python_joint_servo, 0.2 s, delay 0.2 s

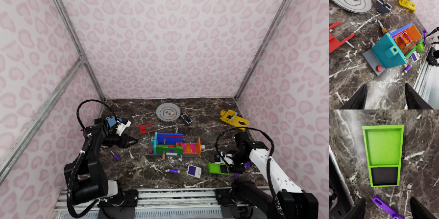R joints -4 57 36 -66 -6 -86, 139 -299 67, 3 9 -100, 99 -13 2, 60. L joints 16 77 54 -64 55 45, 253 233 167, 25 -78 -57, -58 -59 55, 57. Camera -140 64 874, 66 -1 -75, -2 -100 0
right.servo_j([-0.074, 0.991, 0.621, -1.153, -0.097, -1.504])
right.gripper.move(0.060)
left.servo_j([0.283, 1.352, 0.943, -1.110, 0.965, 0.780])
left.gripper.move(0.057)

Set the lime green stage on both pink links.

right.servo_j([-0.077, 0.991, 0.620, -1.166, -0.097, -1.508])
right.gripper.move(0.061)
left.gripper.move(0.059)
